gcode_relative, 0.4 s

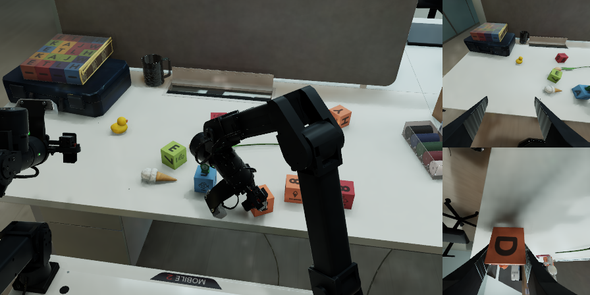R 281 -122 33, 25 -42 -87, 86 51 0, 50. L 213 324 196, 89 9 -45, 10 -99 0, 75. Camera -461 -166 762, 78 14 -61, 17 -98 0

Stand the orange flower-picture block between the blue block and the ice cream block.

T1 G91 G1 X-4.1 Y4.5 Z37.1 A0.7 B-0.1 C0.1 S75.3
T2 G91 G1 X0.0 Y0.0 Z0.0 A0.0 B0.0 C0.0 S75.1
